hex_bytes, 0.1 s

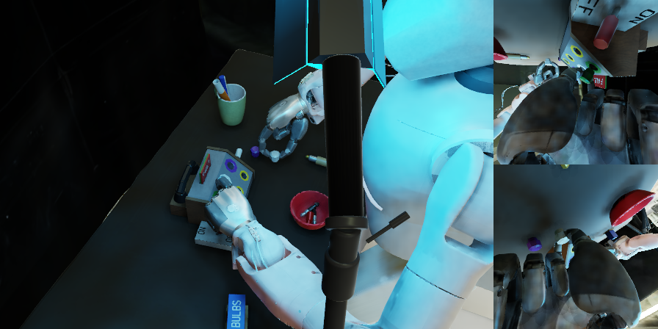R 77 941 910, -14 87 -48, 96 0 -28, 23, tips -40 -86 196, -38 -116 196, -20 -80 96, 0 -81 91, 19 -87 80. L -48 889 728, -22 66 72, -68 -63 38, 24, tips -40 84 196, -40 118 197, -19 77 100, 2 78 95, 21 84 84. Camera 984, 0 73 68, 100 0 0

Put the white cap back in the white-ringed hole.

80380280C800800800E3F8008008008008008008008008008008008008008008008067F78018088047FBE48800800800800800800800800800800800800800800800
